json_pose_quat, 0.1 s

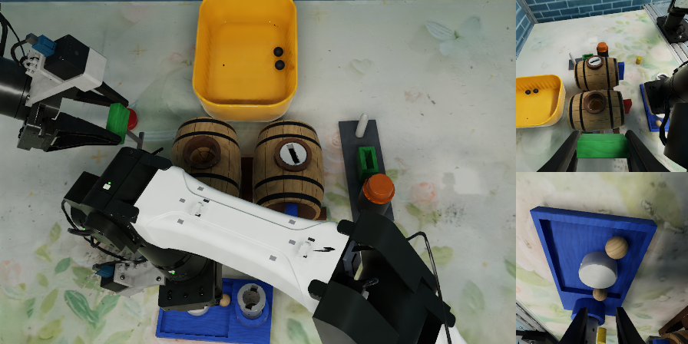R 197 66 49, -10 -26 -96, 99 2 -11, 28. L 343 170 221, -1 -85 -53, -99 7 -8, 44. Camera 11 4 730, 46 0 -89, 0 -100 0
{"right": {"position": [0.197, 0.066, 0.049], "rotation": [0.054, 0.687, 0.713, -0.128], "gripper": 0.028}, "left": {"position": [0.343, 0.170, 0.221], "rotation": [0.330, 0.582, -0.652, 0.357], "gripper": 0.044}}

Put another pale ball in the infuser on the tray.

{"right": {"position": [0.198, 0.067, 0.046], "rotation": [0.053, 0.691, 0.711, -0.122]}, "left": {"rotation": [0.329, 0.581, -0.653, 0.358], "gripper": 0.000}}
